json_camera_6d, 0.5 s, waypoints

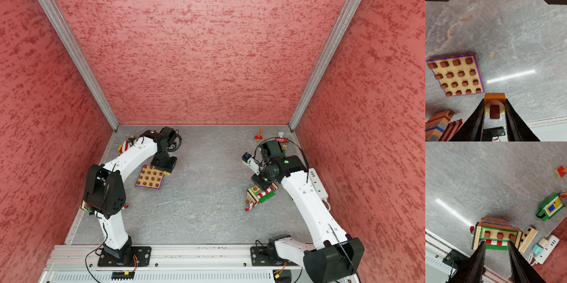R 191 157 780, -11 34 93, 71 -63 32, 37. L -215 137 895, 0 60 80, 97 21 -16, 30. Camera 893, 1 -63 -77
{"right": {"position": [0.191, 0.157, 0.780], "rotation": [-0.693, -0.700, 0.172, 0.711, -0.627, 0.318], "gripper": 0.037}, "left": {"position": [-0.215, 0.137, 0.895], "rotation": [0.258, -0.776, 0.576, 0.966, 0.206, -0.155], "gripper": 0.030}}

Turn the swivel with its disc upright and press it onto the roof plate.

{"right": {"position": [0.192, 0.157, 0.780], "rotation": [-0.695, -0.698, 0.172, 0.710, -0.628, 0.319], "gripper": 0.037}, "left": {"position": [-0.255, 0.165, 0.884], "rotation": [0.148, -0.819, 0.555, 0.989, 0.122, -0.084], "gripper": 0.018}}
